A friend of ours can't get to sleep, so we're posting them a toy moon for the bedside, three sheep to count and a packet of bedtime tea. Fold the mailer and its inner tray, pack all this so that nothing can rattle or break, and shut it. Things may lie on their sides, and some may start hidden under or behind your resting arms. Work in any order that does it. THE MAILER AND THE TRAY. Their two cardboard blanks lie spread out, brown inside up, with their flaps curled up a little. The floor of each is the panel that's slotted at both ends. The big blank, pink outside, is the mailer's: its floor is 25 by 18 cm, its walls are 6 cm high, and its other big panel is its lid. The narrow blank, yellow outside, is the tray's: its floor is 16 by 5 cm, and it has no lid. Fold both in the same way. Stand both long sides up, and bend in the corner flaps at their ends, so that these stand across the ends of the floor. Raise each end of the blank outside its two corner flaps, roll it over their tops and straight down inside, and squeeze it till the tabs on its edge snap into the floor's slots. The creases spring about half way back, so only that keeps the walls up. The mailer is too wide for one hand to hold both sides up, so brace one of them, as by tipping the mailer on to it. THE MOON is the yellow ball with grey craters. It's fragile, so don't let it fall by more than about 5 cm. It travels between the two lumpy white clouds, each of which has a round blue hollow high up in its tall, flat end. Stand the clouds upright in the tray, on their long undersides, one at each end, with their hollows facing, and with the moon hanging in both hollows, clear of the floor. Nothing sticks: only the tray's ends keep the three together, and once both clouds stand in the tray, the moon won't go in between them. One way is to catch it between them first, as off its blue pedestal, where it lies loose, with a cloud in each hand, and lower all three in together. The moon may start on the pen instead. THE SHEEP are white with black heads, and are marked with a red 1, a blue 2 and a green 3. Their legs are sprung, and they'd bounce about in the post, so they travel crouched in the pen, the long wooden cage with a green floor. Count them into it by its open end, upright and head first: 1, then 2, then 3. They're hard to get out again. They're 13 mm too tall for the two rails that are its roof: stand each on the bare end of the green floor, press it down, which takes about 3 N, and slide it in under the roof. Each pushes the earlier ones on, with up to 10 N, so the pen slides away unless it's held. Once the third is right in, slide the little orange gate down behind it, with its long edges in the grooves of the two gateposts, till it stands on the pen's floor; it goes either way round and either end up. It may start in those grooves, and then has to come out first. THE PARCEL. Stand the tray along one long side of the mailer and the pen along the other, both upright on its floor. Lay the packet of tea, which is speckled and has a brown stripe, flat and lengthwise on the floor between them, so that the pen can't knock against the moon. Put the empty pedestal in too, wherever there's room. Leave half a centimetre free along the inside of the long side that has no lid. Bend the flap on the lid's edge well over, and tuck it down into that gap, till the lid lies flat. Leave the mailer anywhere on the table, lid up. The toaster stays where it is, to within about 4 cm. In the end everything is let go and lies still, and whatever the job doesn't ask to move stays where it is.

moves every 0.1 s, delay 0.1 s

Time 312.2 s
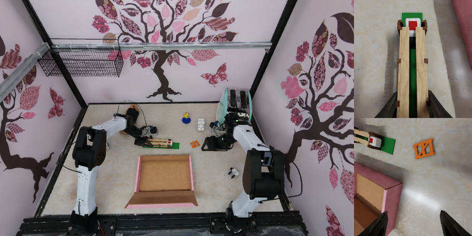C549 R542696366452587511587546517072 L465714389564577497496500400039

R531489488487523493500
R531488488487523493500
R531489487487523493500
R531490486487522492500
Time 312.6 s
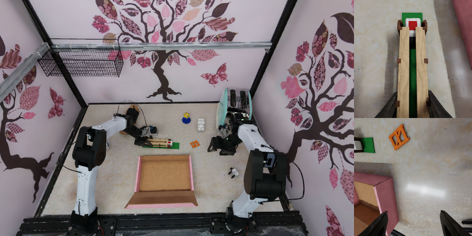C549 R550696362459591506590542491072 L465714389564577497496500400039

R531491486486522492500
R530491485486522492500
R531492484485522492500
R530495483483522493500
